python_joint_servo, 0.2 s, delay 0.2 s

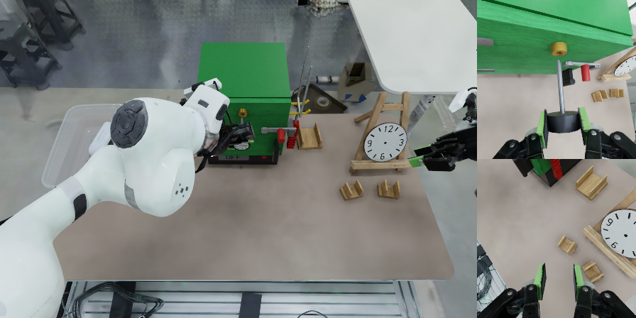R joints 21 -44 -32 -143 12 119 -57, 412 -419 262, 29 51 -81, 75 -65 -14, 39. L joints 1 -27 -41 -133 -34 152 -28, 437 4 290, 49 -44 -75, 0 -86 50, 42. Camera 1 -1 867, 56 1 -83, 1 -100 -1
right.servo_j([0.367, -0.762, -0.559, -2.501, 0.214, 2.073, -0.992])
right.gripper.move(0.039)
left.servo_j([0.023, -0.463, -0.709, -2.329, -0.587, 2.656, -0.482])
left.gripper.move(0.042)

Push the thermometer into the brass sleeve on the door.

right.gripper.move(0.040)
left.servo_j([0.047, -0.418, -0.719, -2.291, -0.554, 2.652, -0.487])
left.gripper.move(0.003)
